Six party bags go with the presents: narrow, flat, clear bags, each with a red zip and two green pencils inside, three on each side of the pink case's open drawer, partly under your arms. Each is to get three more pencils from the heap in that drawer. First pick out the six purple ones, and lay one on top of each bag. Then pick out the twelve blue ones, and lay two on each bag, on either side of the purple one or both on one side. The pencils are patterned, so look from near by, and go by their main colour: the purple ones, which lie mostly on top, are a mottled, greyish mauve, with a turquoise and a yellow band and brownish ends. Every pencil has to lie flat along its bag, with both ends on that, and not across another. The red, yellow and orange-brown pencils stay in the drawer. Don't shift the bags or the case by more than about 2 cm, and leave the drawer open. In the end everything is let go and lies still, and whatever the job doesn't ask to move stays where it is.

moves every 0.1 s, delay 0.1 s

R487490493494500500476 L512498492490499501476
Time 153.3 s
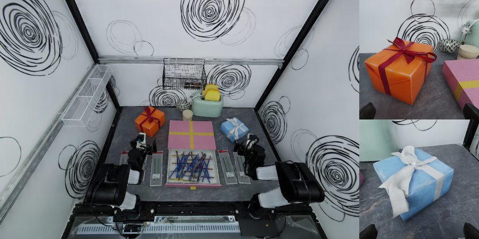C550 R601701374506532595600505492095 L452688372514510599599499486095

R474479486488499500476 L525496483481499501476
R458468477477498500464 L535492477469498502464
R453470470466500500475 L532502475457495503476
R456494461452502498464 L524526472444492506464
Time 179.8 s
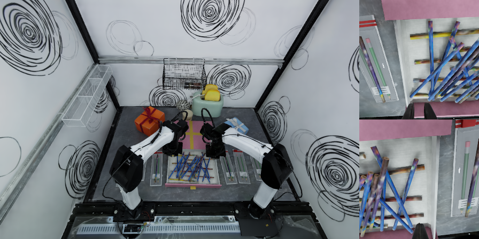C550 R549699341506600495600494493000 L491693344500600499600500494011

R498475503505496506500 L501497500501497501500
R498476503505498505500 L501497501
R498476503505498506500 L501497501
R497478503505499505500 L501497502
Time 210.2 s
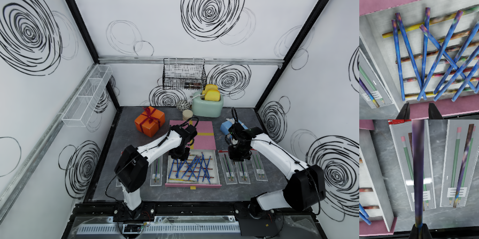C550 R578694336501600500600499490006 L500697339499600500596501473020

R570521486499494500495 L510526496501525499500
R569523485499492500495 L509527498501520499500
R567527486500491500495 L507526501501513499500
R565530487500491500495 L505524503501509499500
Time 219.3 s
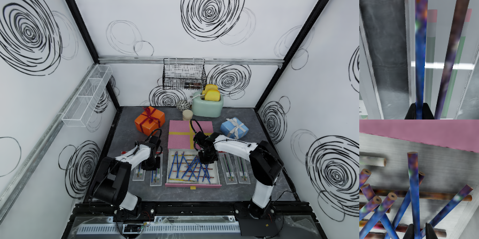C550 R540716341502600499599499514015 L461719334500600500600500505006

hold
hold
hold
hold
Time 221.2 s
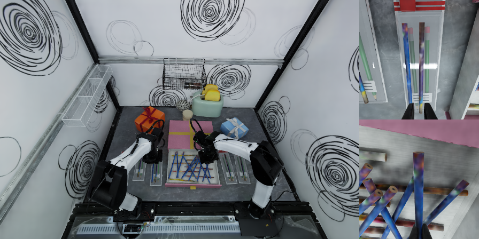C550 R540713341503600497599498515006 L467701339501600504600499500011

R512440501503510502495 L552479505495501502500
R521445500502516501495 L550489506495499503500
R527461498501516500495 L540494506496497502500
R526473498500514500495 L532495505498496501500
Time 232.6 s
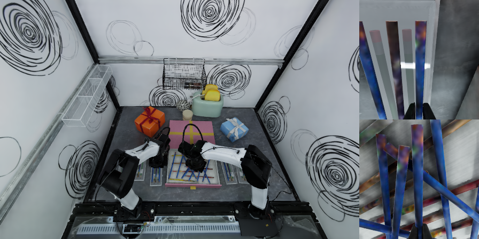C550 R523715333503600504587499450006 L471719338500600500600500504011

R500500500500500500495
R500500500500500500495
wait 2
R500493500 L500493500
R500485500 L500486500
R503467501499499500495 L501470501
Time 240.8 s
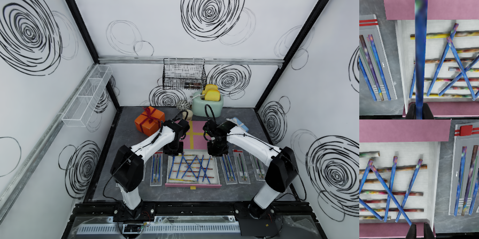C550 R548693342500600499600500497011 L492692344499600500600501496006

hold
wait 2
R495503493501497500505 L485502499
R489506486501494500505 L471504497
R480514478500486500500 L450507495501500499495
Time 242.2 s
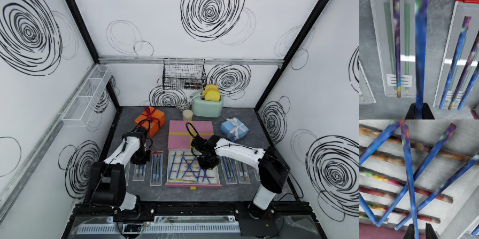C550 R538709331503600497595498530015 L448707336499600495600501508006

R496519503501497502500 L494529515506507499495
R496516502501497501500 L499525515505505499495
R498514501 L501521513504504500495
R499512500 L501516511503503500495
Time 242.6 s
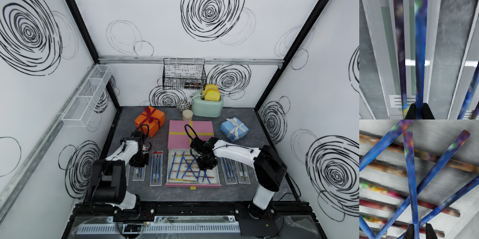C550 R537713332502600498595499531015 L445715337500600497600500503006

R499511500 L501513510503503500495
R500509499 L501510508502503500495
R501508498 L501508506501503500495
R502506498 L501506505
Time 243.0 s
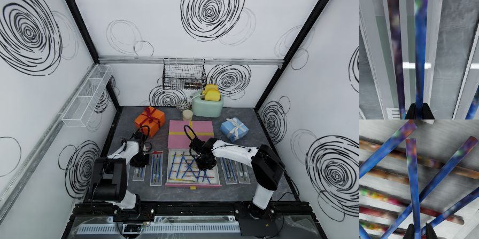C550 R536715333502600499595499531015 L445717338500600500600500502006

R502506497 L501505504
R503506497 L501505503
R503506497 L501505503
R502504497 L501504503
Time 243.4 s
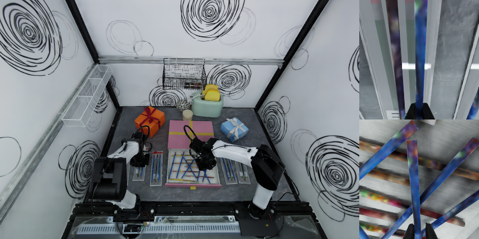C550 R536716333501600499595499532015 L445718339500600500600500502006

R501502499 L501502503
L501501502
hold
hold
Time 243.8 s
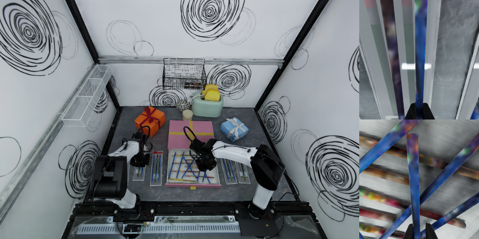C550 R536716332502600498594499534015 L445719339500600500600500500006

hold
hold
R500500500500500500485 L500499500500500500514
R500500500500501500485 L500500500500500500505
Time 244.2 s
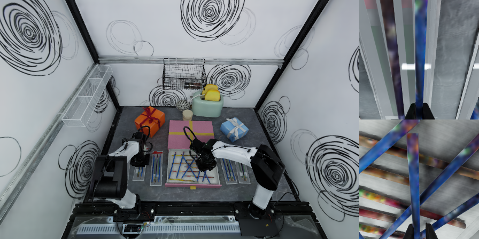C550 R536716332502600498594499534010 L445719339500600500600500500007

R500500500500501500495
R500500500500500500495
R500500500500500500495
hold
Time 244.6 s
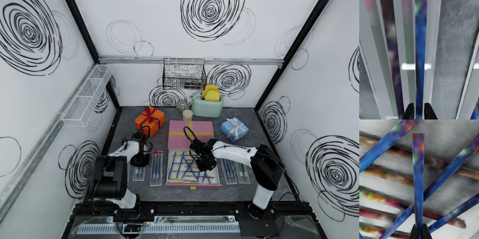C550 R536716332502600498594499534006 L445719339500600500600500500011

hold
R500496500 L500493500
R500493500 L500487500
R500486500 L502472500
R499480501 L504458502
R499468502 L519445503
R499458504 L532440501
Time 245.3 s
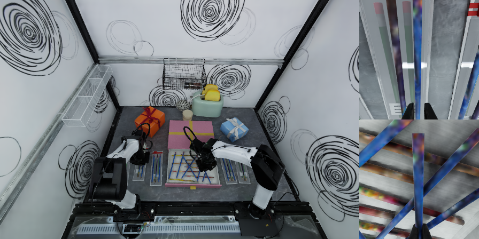C550 R537715332503600497594498534006 L446712341500600500600500499011

R504449507502507502495 L549450498498499500500
R511444509502514502495 L556460495497497500500
R519449512502521501495 L561474494496496500500
R526456515501527501495 L563483496495494501500
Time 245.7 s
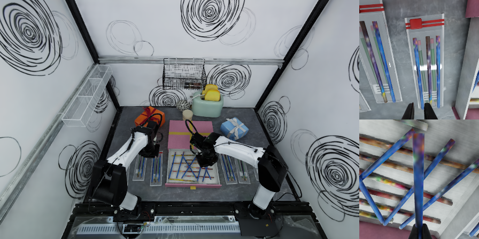C550 R537704334501600499596499528006 L464696344501600504600500492011

R528468514501525500495 L560490498495493501500
R527475514501522500495 L557492501497492501500
R522481512501516501495 L544494501498492500500
R517483512502512502495 L534495500498492500500
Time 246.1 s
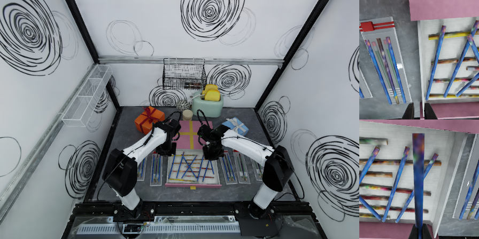C550 R545697339503600498600498506006 L485694344500600501600500491011

R510483509503508502495 L517496498498493500500
R504484505503504502495 L506496498498494500500
R500484503504503503495 L500497497499496500500
R500484503504502503495 L500497498499497500500
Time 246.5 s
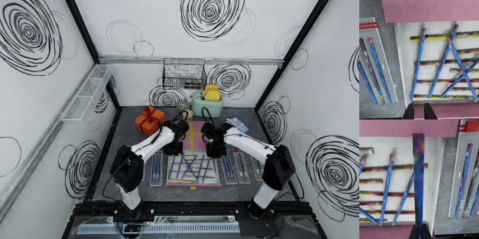C550 R548697341503600497600497499006 L491693345500600501600500495011

R500485503504502503495 L500497499
R500485503503502503495 L500497499
R500487503503502502495 L500497499
R500492502 L501497499
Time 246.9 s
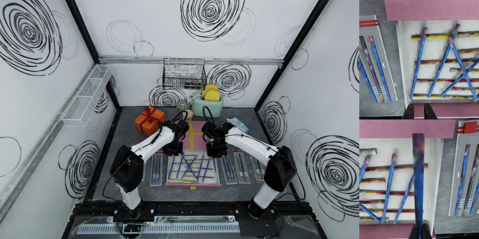C550 R548695342501600499600499498006 L491693344500600500600500496011

R501497500
hold
hold
hold
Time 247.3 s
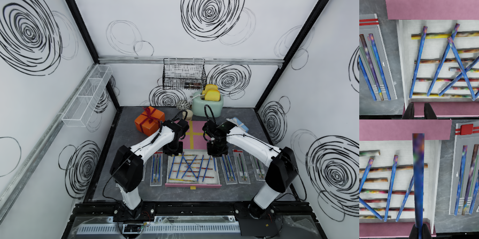C550 R548693342501600500600499497006 L491693344500600500600500497011

hold
R514502500 L509502495500498500510
R528504499 L518505489500495500510
R550509496 L534510482500488500505
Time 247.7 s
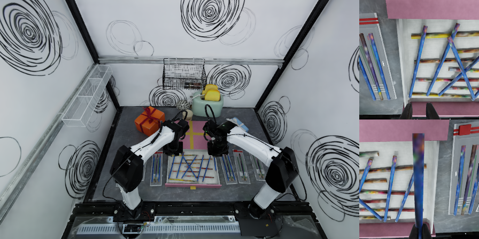C550 R550693342501600500600499495006 L492693343500600499600500498017

R562514493 L544515478500481500500
R566519494500497500495 L549521480501471500500
R564523495500496501495 L549523484502463499500
R559530498501494501495 L542527489503461499500
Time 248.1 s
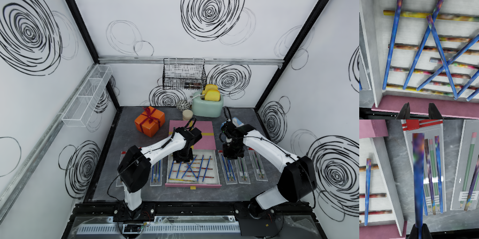C550 R572696339501600498599498488006 L505697335498600498599502513020

R555537498501493501495 L535531493503461499500
R539540500501492501495 L522532498503472499500
R526541503502492501495 L513532501502482499500
R512537506503492501495 L505529502502490499500
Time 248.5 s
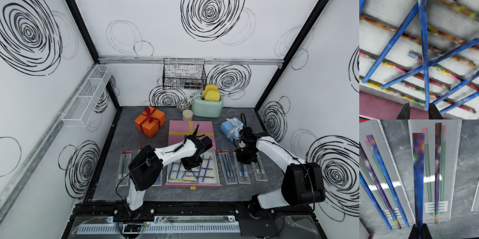C550 R590706337501600496599498486006 L516706331499600499591502542020

R504535506503493501495 L503526502501495500500
R500530505501494501495 L502522503501497500500
R499526504501496501495 L502520503
R498522503500496501495 L500517501
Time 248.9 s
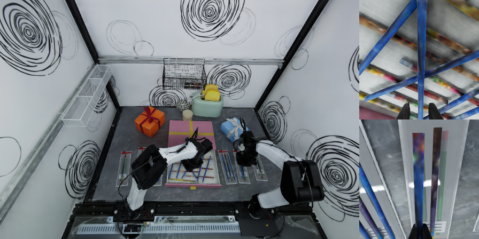C550 R592714338501600499599499490006 L518711332500600500588500548020

R499519500499497501495 L500516500
R499516499498497501495 L498513500
R499513497498498501495 L497511499
R498512496498498501495 L496509498
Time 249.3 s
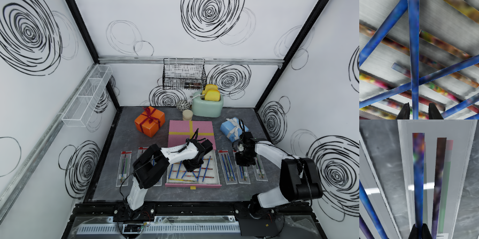C550 R592716339501600501600499491006 L519714333501600500587499549020

R498511495497498501495 L495508498
R498511494497498501495 L495508498
R498510494497498501495 L495508498
R498509495497498501495 L496507498
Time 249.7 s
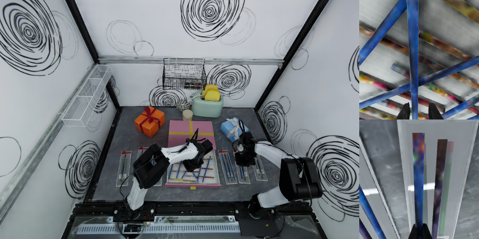C550 R592717339501600501600499491006 L519714333501600500587499549020

R498505497 L497505499
R499502500 L498502500
hold
hold
